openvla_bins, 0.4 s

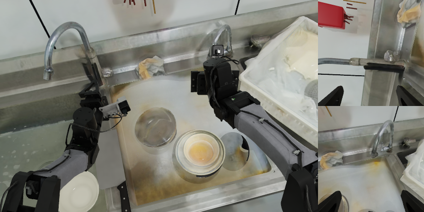R 168 -101 864, 6 -46 89, 100 0 -6, 92. L -202 -49 925, 4 -79 61, 18 60 78, 83. Camera 988, -2 -54 -84

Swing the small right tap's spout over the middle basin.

128 128 128 128 129 128 255 128 128 128 128 128 128 231
